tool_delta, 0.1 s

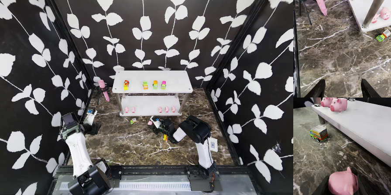R 43 889 446, -75 37 55, 59 0 81, 44. L -319 727 355, 16 77 62, 97 0 -24, 57. Camera 906, 1 78 63, 100 -1 0

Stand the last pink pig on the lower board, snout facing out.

R510508492467492515498 L500500500500500500501
